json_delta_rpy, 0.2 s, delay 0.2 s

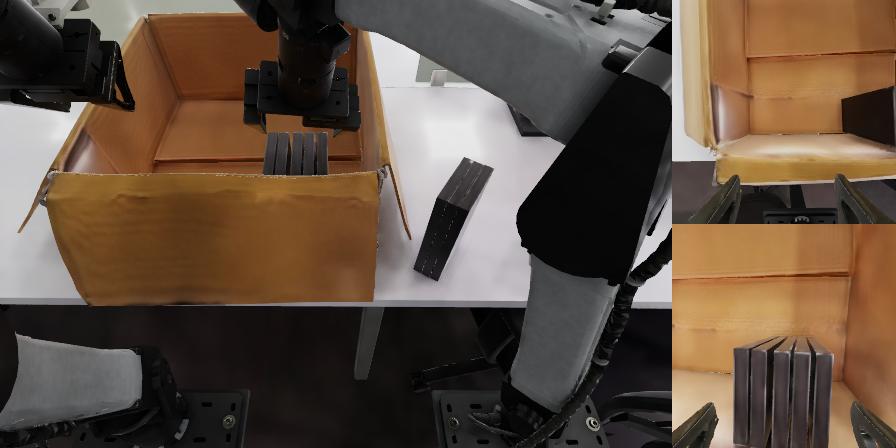R 319 57 230, 37 14 -92, 6 -99 -12, 93. L 263 272 307, 45 0 -89, 0 -100 0, 68. Camera -91 9 555, 61 0 -79, 0 -100 0

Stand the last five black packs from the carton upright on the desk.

{"right": {"position": {"x": 1.0, "y": 0.0, "z": -8.3}, "grip": 1.00}}
